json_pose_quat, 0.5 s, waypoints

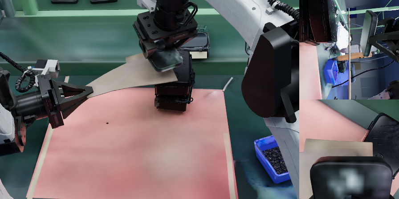R 401 23 193, 23 18 -96, 49 -87 -4, 64. L 321 174 143, 38 -93 -1, -7 -4 100, 2. Camera -249 1 704, 70 5 -71, 4 -100 -4
{"right": {"position": [0.401, 0.023, 0.193], "rotation": [0.058, -0.958, -0.245, -0.137], "gripper": 0.064}, "left": {"position": [0.321, 0.174, 0.143], "rotation": [0.684, 0.703, 0.107, 0.164], "gripper": 0.002}}

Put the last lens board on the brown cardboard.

{"right": {"position": [0.410, 0.017, 0.168], "rotation": [0.024, -0.974, -0.195, -0.114], "gripper": 0.050}, "left": {"position": [0.322, 0.174, 0.140], "rotation": [0.686, 0.701, 0.112, 0.160], "gripper": 0.000}}
